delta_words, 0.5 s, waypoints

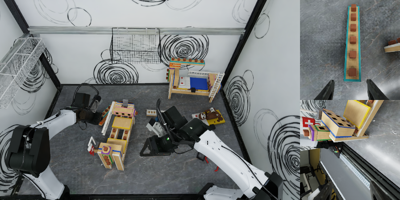R 2 664 276, -69 72 -12, 66 69 30, 56. L -287 812 546, 16 85 50, 93 3 -36, 51. Camera 897, 1 77 64, 100 -1 0

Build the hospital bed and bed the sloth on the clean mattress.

R right 0 tipaway 0 close 1 L right 5 down 10 near 4 tipnear 1 cw 2 tipright 1
